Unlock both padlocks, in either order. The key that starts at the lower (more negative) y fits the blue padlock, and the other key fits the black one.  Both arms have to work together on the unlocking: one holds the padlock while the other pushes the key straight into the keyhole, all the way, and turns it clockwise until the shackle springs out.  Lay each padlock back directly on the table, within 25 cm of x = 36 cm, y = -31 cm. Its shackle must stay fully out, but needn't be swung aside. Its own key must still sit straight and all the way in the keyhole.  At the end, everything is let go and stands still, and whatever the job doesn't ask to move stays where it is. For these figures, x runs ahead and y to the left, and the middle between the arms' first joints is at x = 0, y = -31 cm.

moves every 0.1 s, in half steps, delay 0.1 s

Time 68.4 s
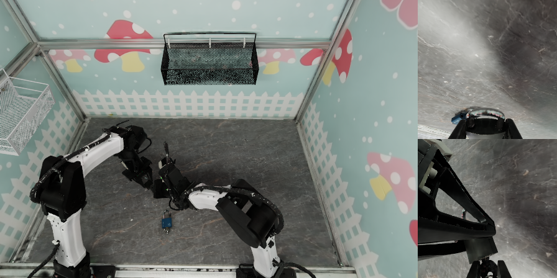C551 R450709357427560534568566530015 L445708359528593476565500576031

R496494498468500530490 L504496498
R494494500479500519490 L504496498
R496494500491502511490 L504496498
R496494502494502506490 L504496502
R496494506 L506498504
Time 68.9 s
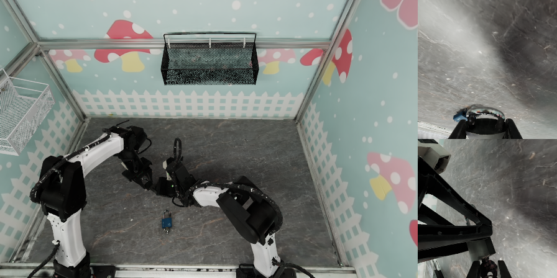C551 R450709356421555526560577520015 L445707358527593475565501576031

R496494506 L506498504
R498494506 L506498504
R496494506 L506498504
R498494506 L506498504
R498494506 L504498504
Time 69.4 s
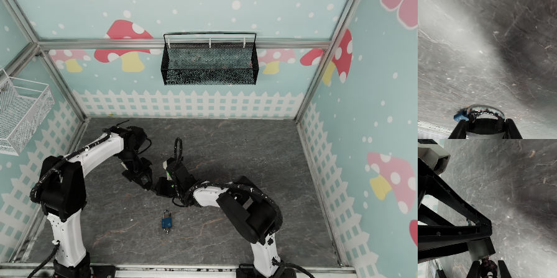C551 R450709356420555525560578519015 L445707358527593475565501576031

R498494506 L504498504
R496494506 L504498504
R496494506 L504498504
R496494506 L504498504
R496494506 L504498504
R496494504 L504498502
R496494506 L504498502
R496494504 L504498502
R496494504 L504498502
R496494504 L504498502
R496494504 L504498502
R496494504 L504498502
R496494504 L502498502
R496494504 L504498502
R496494504 L504498502
R496494504 L504498502
R496494504 L504498502
R496494504 L504498502
R496494504 L504498502
R496494504 L504498502
R496494504 L504498502
R496494504 L504498502
R496494504 L504498502
R496494504502500502525 L504498502
R496494504502500502525 L502498502
R496494504502500502518
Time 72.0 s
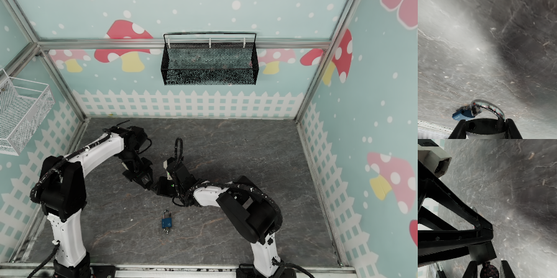C551 R450708357420553526559579520038 L449706357532591473566499575031

L475506515507496510500
L477506513507496510500
L477508513507496510500
R513496487 L477508513505496510500
R529494472 L477510515505498510500
